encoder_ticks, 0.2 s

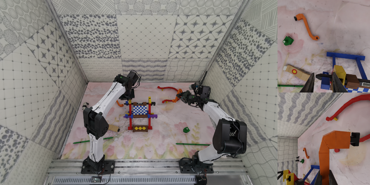R joints -7 90 62 -13 -40 37, 431 -248 177, 65 56 -52, -10 -61 -78, 12. L joints -29 114 119 -81 -14 -34, 390 142 207, 31 10 -95, 12 -99 -6, 31. Camera -118 57 881, 64 -1 -77, 0 -100 0
1969,3073,2754,1901,1596,2466,12,1715,3349,3403,1124,1883,1659,31

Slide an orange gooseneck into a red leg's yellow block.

1998,3043,2668,2070,1503,2590,0,1686,3334,3430,1118,1912,1678,33
